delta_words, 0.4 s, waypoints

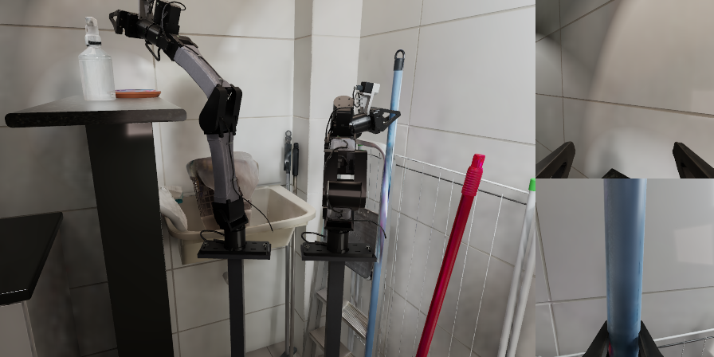R 377 88 1066, 95 -24 18, 19 3 -98, 21. L -444 -194 1198, -76 -37 53, 57 1 82, 92. Camera 476, 0 26 97, 100 0 0

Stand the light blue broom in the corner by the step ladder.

R left 80 down 8 away 118 tipnear 2 ccw 20 tipleft 3 close 21 L right 0 tipaway 0 open 1
